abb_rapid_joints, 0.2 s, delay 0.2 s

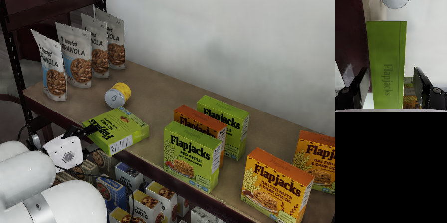R joints 75 10 -61 -92 87 39, 383 405 27, 98 -21 0, 0 -1 100, 63. Camera -213 -326 744, 66 50 -56, 60 -80 0
MoveAbsJ [74.9,9.9,-61.4,-91.9,87.2,38.7], vmax, fine, tool0;
g_MoveTo 62.5;

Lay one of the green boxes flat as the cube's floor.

MoveAbsJ [77.7,9.6,-61.3,-90.1,89.4,38.6], vmax, fine, tool0;
g_MoveTo 59.7;
